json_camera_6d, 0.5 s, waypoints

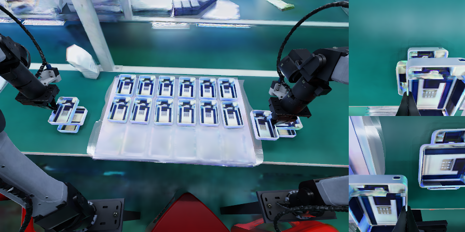R 334 21 555, -2 56 83, 100 6 -2, 2. L -423 -30 583, -1 51 86, 100 4 -1, 2. Camera 566, 1 -52 -86
{"right": {"position": [0.334, 0.021, 0.555], "rotation": [0.057, -0.824, 0.564, 0.998, 0.056, -0.019], "gripper": 0.002}, "left": {"position": [-0.423, -0.030, 0.583], "rotation": [0.035, -0.859, 0.511, 0.999, 0.037, -0.006], "gripper": 0.002}}

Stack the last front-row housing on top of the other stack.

{"right": {"position": [0.354, 0.006, 0.557], "rotation": [0.026, -0.849, 0.528, 1.000, 0.030, -0.002], "gripper": 0.000}, "left": {"position": [-0.423, -0.018, 0.595], "rotation": [0.036, -0.850, 0.526, 0.999, 0.032, -0.015], "gripper": 0.000}}
